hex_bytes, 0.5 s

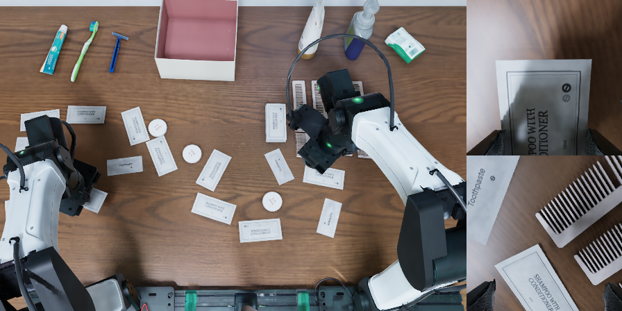R 193 822 288, -11 99 6, 67 3 75, 63. L -317 819 192, -13 99 2, 36 2 93, 46. Camera 891, 1 95 32, 100 -1 0

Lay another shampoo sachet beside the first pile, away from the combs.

60C7779018CF8023F950F5B4ABB7967897F8A8A8FB
